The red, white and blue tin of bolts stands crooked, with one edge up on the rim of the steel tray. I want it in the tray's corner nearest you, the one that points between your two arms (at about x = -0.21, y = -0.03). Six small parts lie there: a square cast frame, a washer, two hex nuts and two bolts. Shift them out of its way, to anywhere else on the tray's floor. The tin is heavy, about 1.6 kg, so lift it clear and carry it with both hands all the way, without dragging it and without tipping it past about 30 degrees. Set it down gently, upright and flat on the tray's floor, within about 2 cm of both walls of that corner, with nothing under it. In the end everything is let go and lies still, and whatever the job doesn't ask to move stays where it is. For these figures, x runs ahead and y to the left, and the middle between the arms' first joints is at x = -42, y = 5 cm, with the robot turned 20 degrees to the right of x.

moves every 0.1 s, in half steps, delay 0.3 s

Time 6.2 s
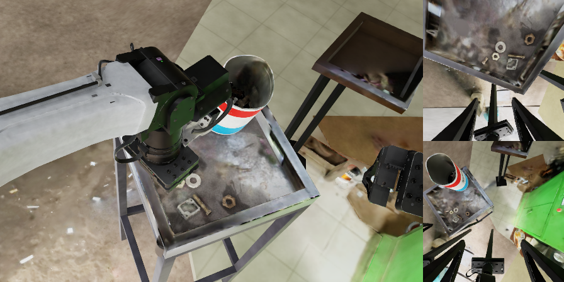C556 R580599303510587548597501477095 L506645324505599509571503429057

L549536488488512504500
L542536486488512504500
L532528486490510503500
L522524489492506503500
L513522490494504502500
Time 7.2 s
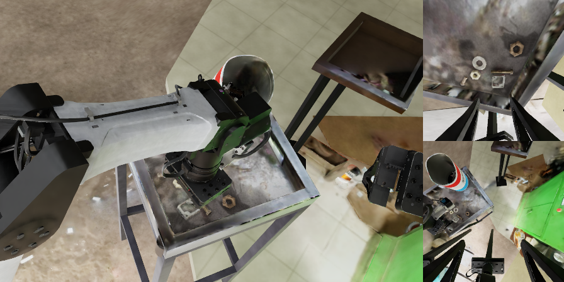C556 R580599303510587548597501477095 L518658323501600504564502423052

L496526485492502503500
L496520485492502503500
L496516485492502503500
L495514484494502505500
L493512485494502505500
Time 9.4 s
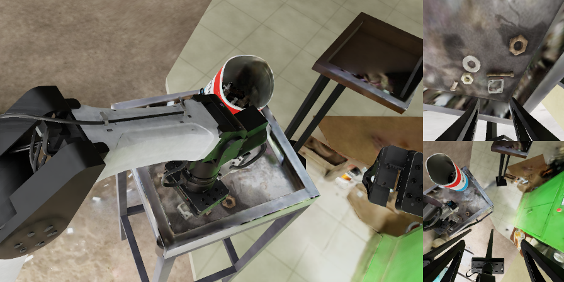C556 R580599303510587548597501477095 L517665320499600500563501422052

L510520503
L508522504
L508520504
L508520504
L507518502
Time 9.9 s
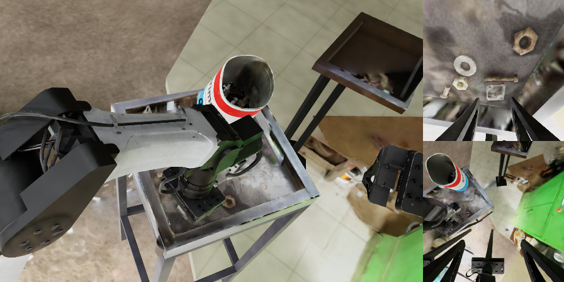C556 R580599303510587548597501477095 L517669320499600500563501422052

L508512504
L508506504
L508502504
L507502502
L507502502
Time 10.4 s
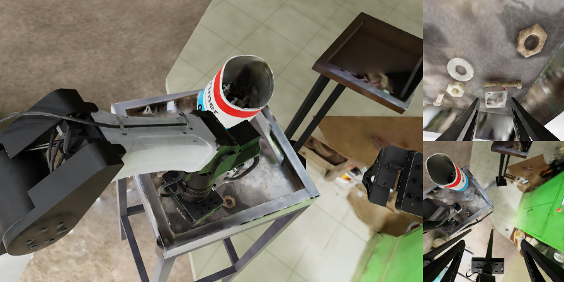C556 R580599303510587548597501477095 L517672320499600500563501422052

L506502501
hold
hold
hold
hold
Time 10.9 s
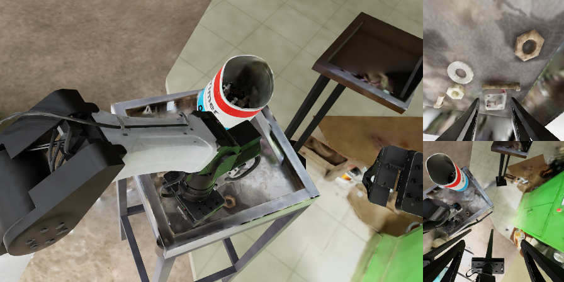C556 R580599303510587548597501477095 L518673320500600501562501422052

L500500500500500500460
L499500498500500500460
L499500498500500500466
L498500501500500500469
L497500500500500500469
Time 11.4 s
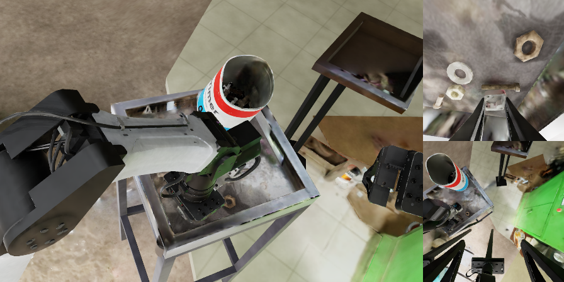C556 R580599303510587548597501477095 L518673320500600501563501422031

L497498500500500500469
L501476502
L502454503
L525442519503508498490
L549434538507514492490
L554444542507518492490
L554468542506524495490
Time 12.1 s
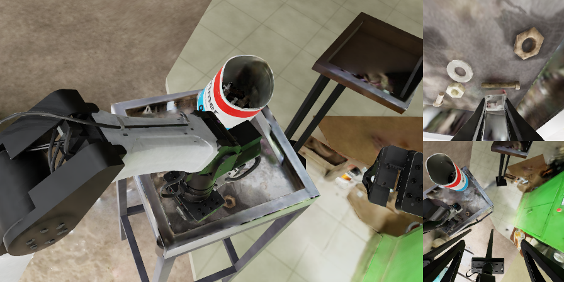C556 R580599303510587548597501477095 L518671320499600500563501422031

L552486541504528499490
L559488548506532498490
L567484555509534496490
L568480556510534493490
L563480553509532496490
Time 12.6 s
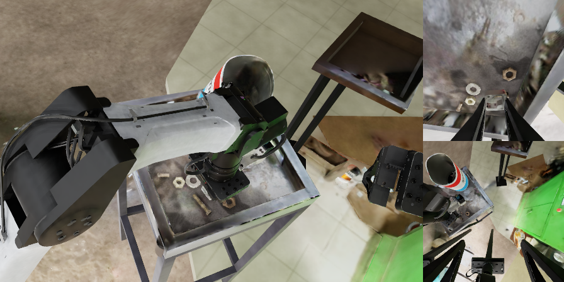C556 R580599303510587548597501477095 L532664330506600505554501416031

L542486536506526498490
L527502525504522499490
L513516517503518500490
L517520519504516499490
L520516520505514496490
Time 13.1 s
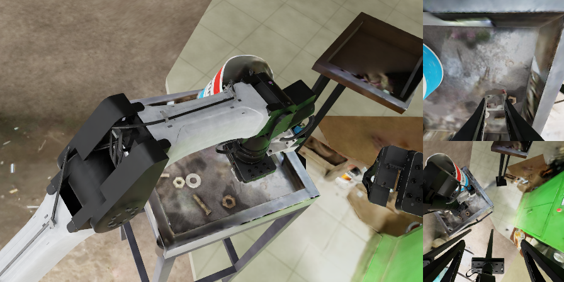C556 R580599303510587548597501477095 L544663339511599509541503409031

L519510518506510495490
L515502516505508494490
L514502515505506494490
L510508513504506495490
L506516508503504498490
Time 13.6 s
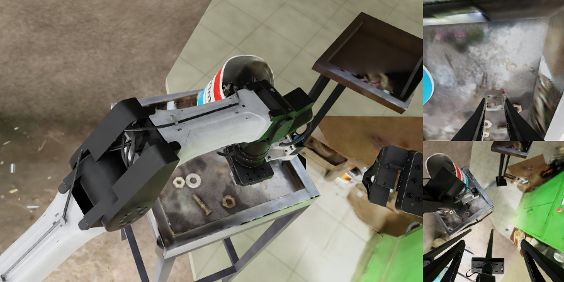C556 R580599303510587548597501477095 L545669339510599507535504406031

L503518508
L503514508
L506506511503504498490
L506500511504504495490
L506498511504504495490
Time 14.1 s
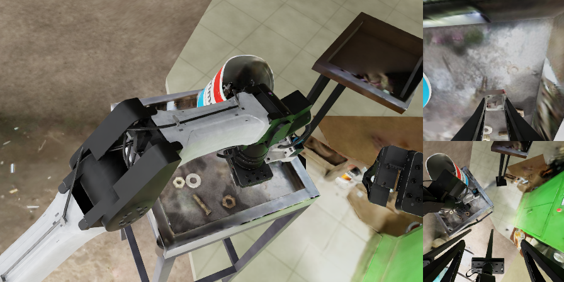C556 R580599303510587548597501477095 L545671339510599508535504406031

L506498511
L506494508
L508494507
L508494507
L504494505
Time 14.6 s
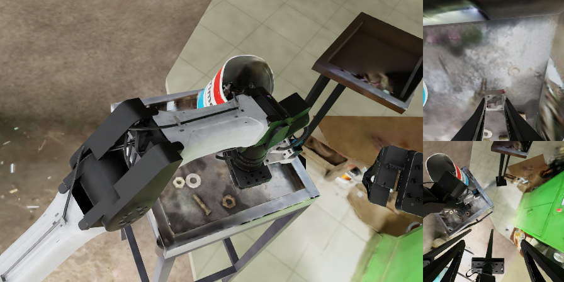C556 R580599303510587548597501477095 L545672339511599508534504406031

L501494502
L498496501
L497496500
L497496500
L497496500
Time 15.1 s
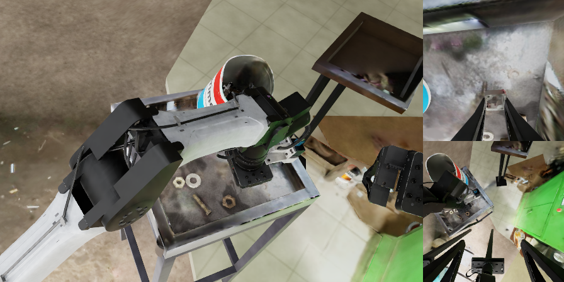C556 R580599303510587548597501477095 L546672340512599509532504405031

L497496500
L497496500
L497496500
L497496500
L497496500
L498496501500498500514
L498496501500498500514
L500496500500500500513
L500496500
L501496502
L501496502
L501472502
L501448502
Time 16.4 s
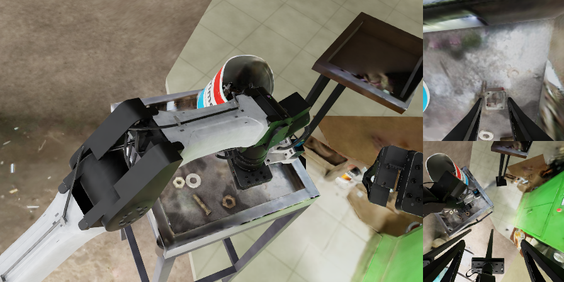C556 R580599303510587548597501477095 L546672340512599508532504405043

L486420498501502502500
L470402493500502503500
L439424483498506507500
L419452479496510511500
L406482476494512512500
L432502484496510511500
L438508492497512510500
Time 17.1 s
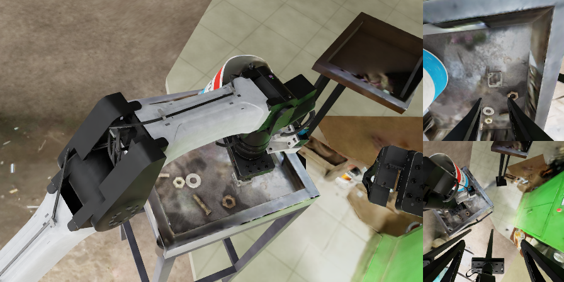C556 R580599303510587548597501477095 L541660339511599508531504405043

L436504499498514507500
L420502498497514510500
L441494505499512506500
L443494511502514506500
L434502513500516507500
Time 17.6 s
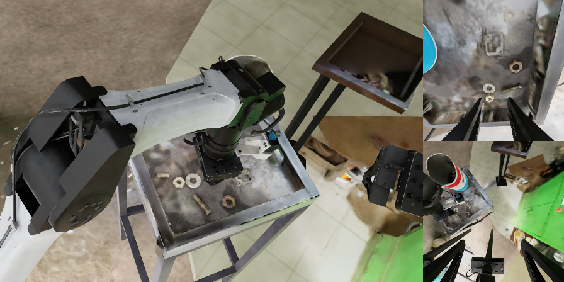C556 R580599303510587548597501477095 L525660335503600502526501404043

L415506514498516511500
L423520518498514511500
L441530518500514510500
L467530510503514508500
L486534508504510505500
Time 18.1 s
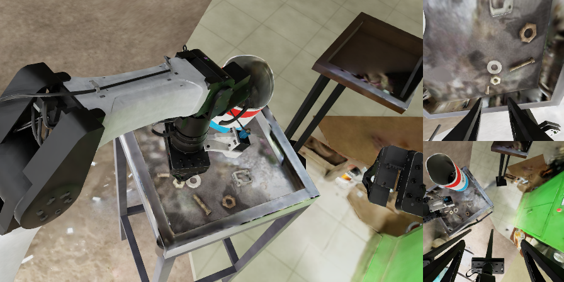C556 R580599303510587548597501477095 L509660336498600498521499402043

L498534511507508502500
L504536512506506501500
L502534509504504502500
L502534509
L499536506
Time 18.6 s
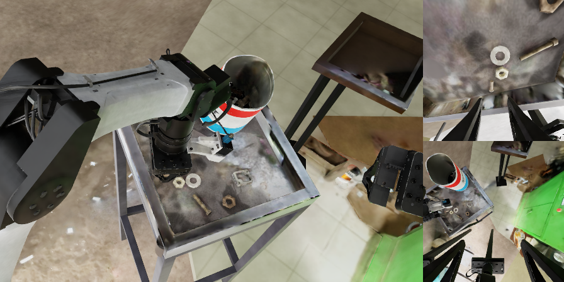C556 R580599303510587548597501477095 L505665337496600498517499401043

L498540504501502504500
L498542501499502506500
L498544501498502507500
L498544501498502507500
L497542500498502507500
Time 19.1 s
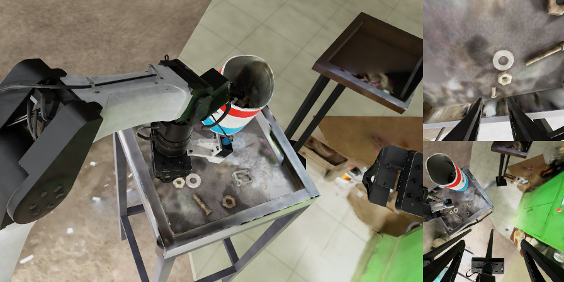C556 R580599303510587548597501477095 L506668338498600500517501401043

L496536498498502507500
L495530496498502507500
L495530496498502507500
L494530495496502508500
L495526496498502507500
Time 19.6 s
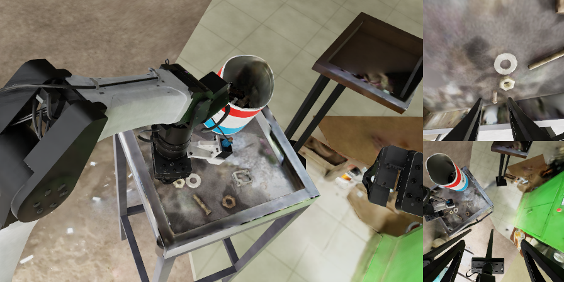C556 R580599303510587548597501477095 L506669338498600501517501401043

L496516498499502506500
L497504500
hold
hold
L498500501500502500460
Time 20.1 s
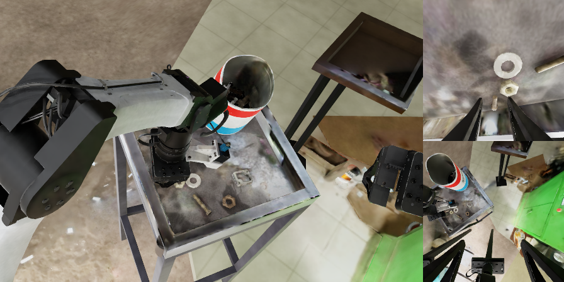C556 R580599303510587548597501477095 L505673338495600499517500401043

L498500501500502500460
L499500498498502501477
L500500497498500501491
L500500497498500501491
L500500500498500501490
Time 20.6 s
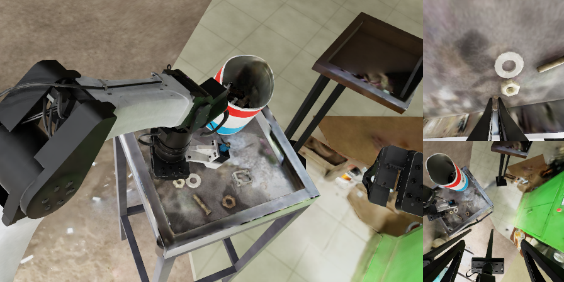C556 R580599303510587548597501477095 L505673338495600500516501401010

L499478498
L499456498
L497436515502508499490
L497422535505516494490
L491434557509530488491
L479450579510538487491
L481466560507530490490
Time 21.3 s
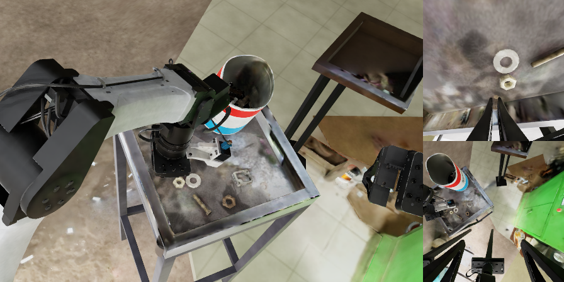C556 R580599303510587548597501477095 L505669339494600499514500401010

L486476564509534488490
L493486560507538487490
L498492554506534488490
L502506546506524488490
L509516531506518488490
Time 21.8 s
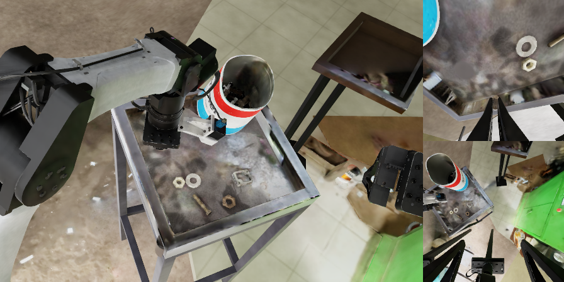C556 R580599303510587548597501477095 L501663351499600504496504400010

L514522522504514489491
L511518517503510490491
L507518512501506492490
L506516508501502492490
L506516505501500492491
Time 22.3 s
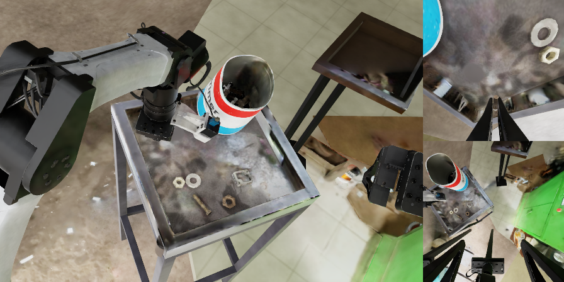C556 R580599303510587548597501477095 L500666357502600507482507402010

L508518504501500492491
L508518504501498492490
L508516504501498492490
L509512506500498493490
L509506506500498493490
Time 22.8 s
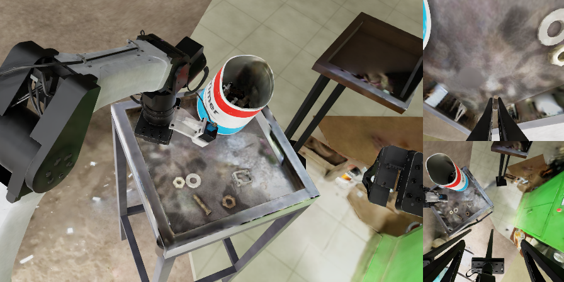C556 R580599303510587548597501477095 L500671357502600507480508402010

L509500506500498493490
L509496506501498492490
L509494506501498492490
L509494506501498492491
L508494504500498493490
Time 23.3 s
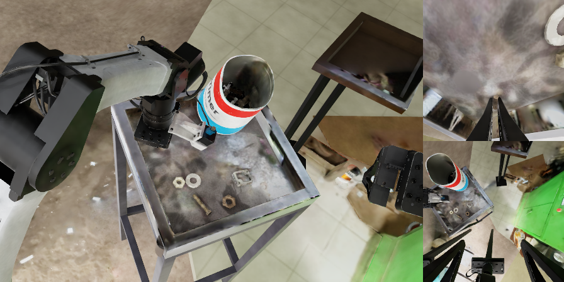C556 R580599303510587548597501477095 L500673357502600507480507402010

L507494502500498493491
L507494502501500494490
L507494502
L507496502
L504496502
L497496500
L496496498
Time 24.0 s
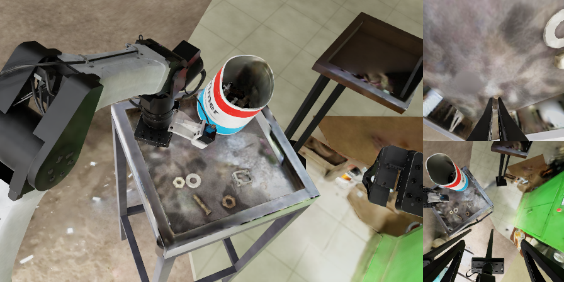C556 R580599303510587548597501477095 L501673358505600506481507402010

L496496498
L496496498
L496496498
L496496498
L496496498
L497498500
L497496500
L498496501
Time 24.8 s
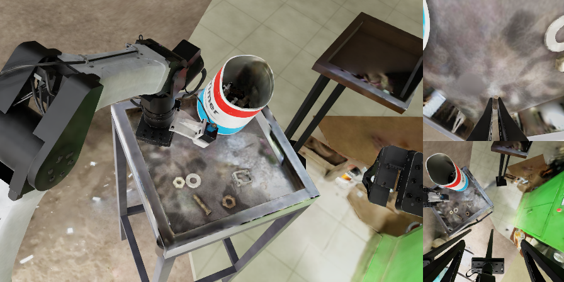C556 R580599303510587548597501477095 L501673358507600507481508402010

hold
hold
hold
hold
L501496502502500499514
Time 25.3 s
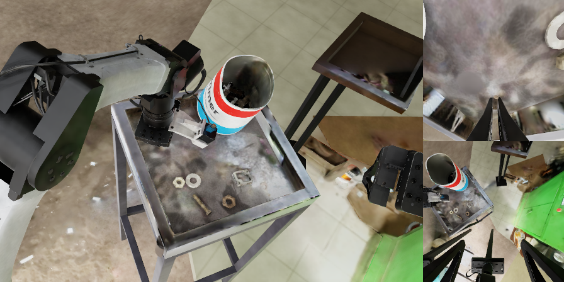C556 R580599303510587548597501477095 L501673358505600507481508402010

L501498502502500499514
L501498502502500499512
hold
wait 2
L501480502
L501458502
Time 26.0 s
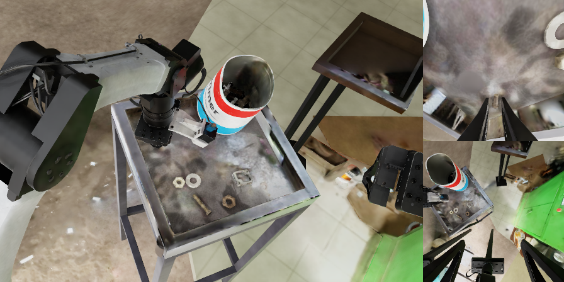C556 R580599303510587548597501477095 L501672358505600507481508402022

L507430492500496500500
L513406485499494498500
L524426459496484501513
L532460430491476504513
L536492415488472507508
